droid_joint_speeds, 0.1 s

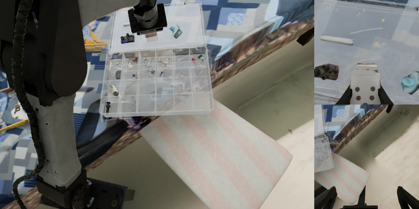R joints -12 77 98 -83 -6 -10, 278 -273 325, 47 0 -88, -1 -100 -1, 93. L joints -11 126 99 -41 -13 -30, 506 165 69, 40 15 -91, 35 -94 0, 34. Camera 54 -6 559, 37 17 -91, 20 -97 -10

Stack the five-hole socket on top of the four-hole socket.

[0.00, 0.00, 0.00, 0.00, 0.00, 0.00, 0.00, 0.00, 0.03, -0.05, 0.08, 0.00, 0.00, 0.68]
